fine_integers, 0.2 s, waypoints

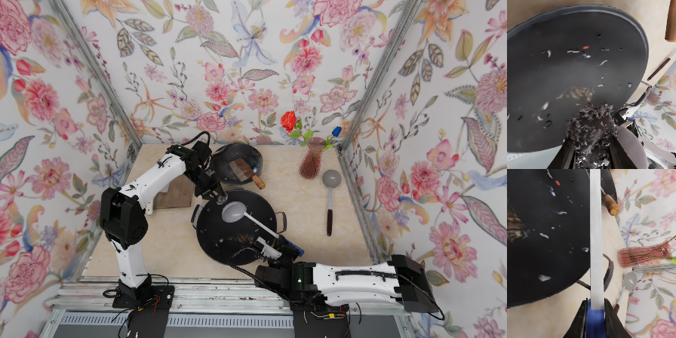R 168 -171 119, 91 5 -40, 38 -43 82, 18. L 316 56 165, -16 -55 -82, 31 -82 48, 30. Camera -124 -72 875, 64 0 -77, 1 -100 1
16823,-17143,11907,18871,12307,12783,1794,31571,5563,16506,25476,3466,-3204,3029

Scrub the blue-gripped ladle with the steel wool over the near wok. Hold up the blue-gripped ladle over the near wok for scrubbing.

18106,-18924,13692,20373,11202,12576,0,29973,4556,13351,27109,3652,-1526,0
